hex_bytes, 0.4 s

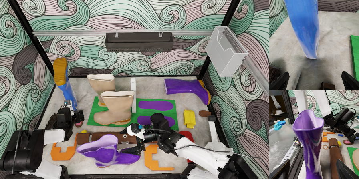R -58 674 259, -97 17 -17, -17 3 98, 84. L -397 824 505, -20 52 83, 98 5 21, 94. Camera 888, -1 77 64, 100 1 0

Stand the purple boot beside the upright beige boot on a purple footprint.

7D97CD8327F380380B169800800800800800800000
